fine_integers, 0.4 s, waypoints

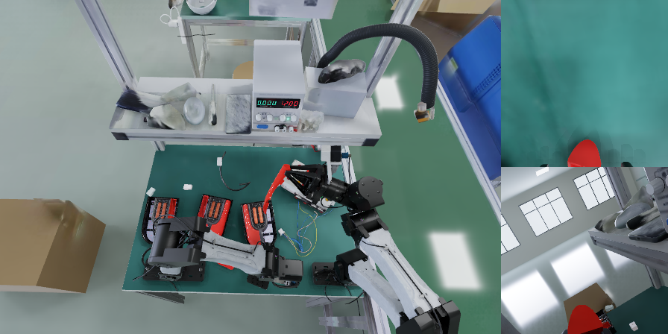R 195 -69 362, 31 94 16, 88 -22 -43, 18. L 5 -5 27, 12 4 -99, -94 34 -10, 45. Camera -147 31 971, 50 1 -86, 2 -100 1
19526,-6875,36187,-14031,-5933,-11830,1847,515,-499,2726,-17417,24646,-619,4471

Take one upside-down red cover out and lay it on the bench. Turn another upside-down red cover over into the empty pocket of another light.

19515,-6877,36183,-14029,-5943,-11826,1289,466,-940,5882,-17570,24673,-653,5494
